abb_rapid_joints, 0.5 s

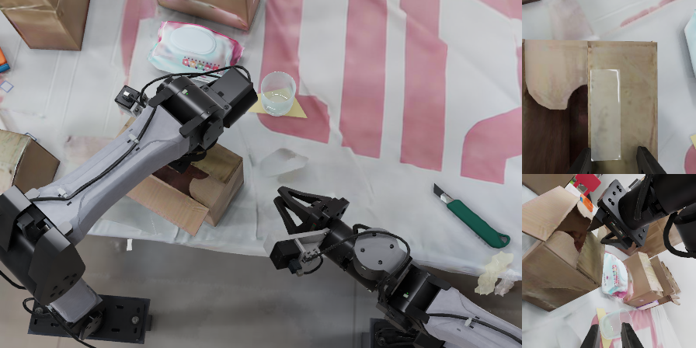R joints 55 58 22 27 3 -53, 201 -21 195, 59 79 -18, 57 -25 78, 19. L joints -38 101 90 -80 -25 -103, 299 172 156, 25 35 -90, 90 -44 8, 38. Camera -5 10 978, 30 1 -96, 8 -100 2
T_ROB_R: MoveAbsJ [55.5,58.1,21.6,26.9,3.0,-52.7], vmax, fine, tool0;
T_ROB_R: g_MoveTo 19.0;
T_ROB_L: MoveAbsJ [-38.1,100.9,90.4,-79.9,-24.9,-103.3], vmax, fine, tool0;
T_ROB_L: g_MoveTo 37.7;

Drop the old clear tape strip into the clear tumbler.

T_ROB_R: g_MoveTo 20.3;
T_ROB_L: MoveAbsJ [-37.9,101.9,91.7,-83.0,-24.1,-104.4], vmax, fine, tool0;
T_ROB_L: g_MoveTo 26.9;
